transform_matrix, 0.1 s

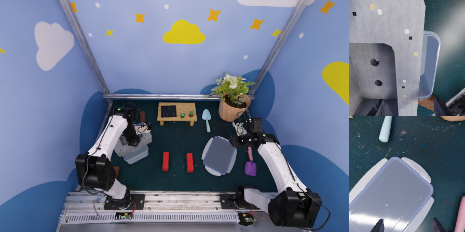R 287 -302 163, 49 8 -87, 17 -99 1, 48. L 274 273 168, 3 2 -100, -87 -50 -4, 52. Camera -121 65 880, 63 -2 -78, -1 -100 2
right matrix: 0.856 0.170 0.488 0.287 0.151 -0.985 0.078 -0.302 0.494 0.007 -0.870 0.163; gripper: 0.048
left matrix: 0.497 -0.867 0.034 0.274 -0.868 -0.497 0.017 0.273 0.002 -0.038 -0.999 0.168; gripper: 0.052

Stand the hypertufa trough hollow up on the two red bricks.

right matrix: 0.856 0.170 0.488 0.288 0.151 -0.985 0.078 -0.302 0.494 0.007 -0.870 0.163
left matrix: 0.497 -0.867 0.034 0.273 -0.868 -0.497 0.016 0.273 0.003 -0.038 -0.999 0.168; gripper: 0.051
